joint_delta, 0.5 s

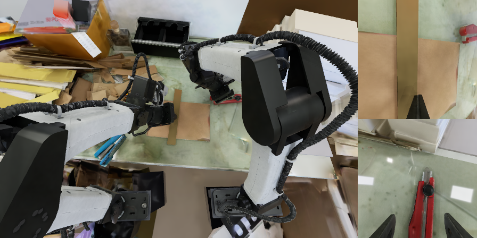R joints 20 120 83 -61 44 103, 375 -188 66, 15 -69 -71, -98 -19 -2, 64. L joints -20 93 37 -4 27 -27, 288 16 31, 26 -57 -78, -9 -81 57, 0. Camera 52 8 569, 39 -2 -92, -3 -100 0

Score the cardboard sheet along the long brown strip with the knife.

R469582515528465555501 L500500501501498499500
